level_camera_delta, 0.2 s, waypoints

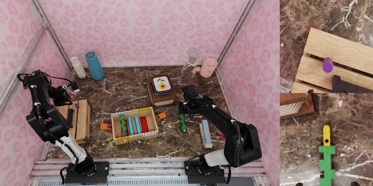R 250 840 437, 2 94 35, 100 -2 0, 51. L -411 760 456, 30 94 15, 44 0 -90, 32. Camera 940, -2 83 55, 100 2 0

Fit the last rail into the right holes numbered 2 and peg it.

R497510505504498503501 L500500500500500500499
